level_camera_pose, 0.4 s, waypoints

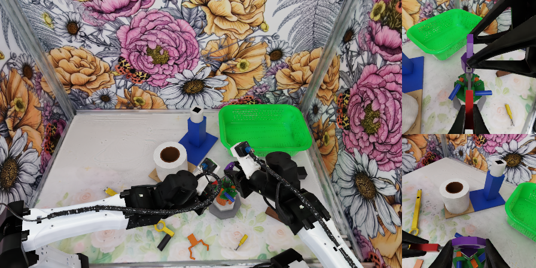R 95 619 393, -59 44 68, 75 0 66, 38. L 33 650 352, 65 50 57, 66 -1 -75, 8. Camera 876, 0 76 65, 100 0 0
R524655348441544568575500566038 L508662338565550557566499425008

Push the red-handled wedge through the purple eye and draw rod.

R524655348441544567575500566000 L508662338565550557567499425000
